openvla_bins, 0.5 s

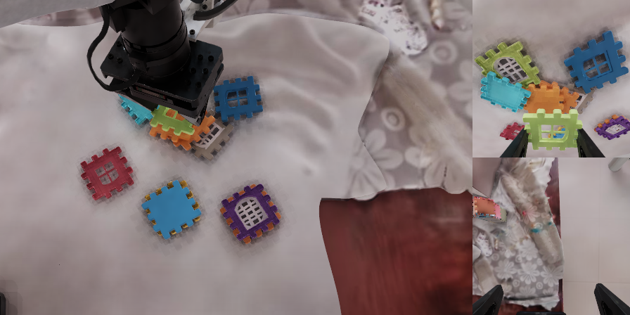R 439 -279 495, 0 -10 99, 99 -14 -2, 95. L -64 -52 726, 7 47 88, 92 32 -24, 50. Camera 711, -9 -35 -93

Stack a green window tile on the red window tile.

128 128 128 128 128 128 255 93 154 126 140 149 185 107
